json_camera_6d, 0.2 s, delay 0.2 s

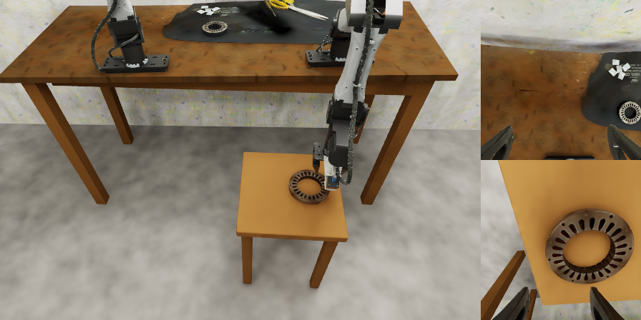R 258 36 953, 2 66 75, -99 -11 13, 58. L -375 -699 938, 2 24 97, 100 -6 -1, 93. Camera 539, -2 -67 -75
{"right": {"position": [0.258, 0.036, 0.953], "rotation": [-0.169, 0.743, -0.648, -0.985, -0.113, 0.126], "gripper": 0.058}, "left": {"position": [-0.375, -0.699, 0.938], "rotation": [-0.054, -0.968, 0.244, 0.998, -0.059, -0.010], "gripper": 0.093}}

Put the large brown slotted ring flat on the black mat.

{"right": {"position": [0.264, 0.052, 0.970], "rotation": [-0.154, 0.746, -0.648, -0.988, -0.097, 0.123], "gripper": 0.059}, "left": {"position": [-0.375, -0.699, 0.938], "rotation": [-0.054, -0.968, 0.244, 0.998, -0.058, -0.010], "gripper": 0.093}}
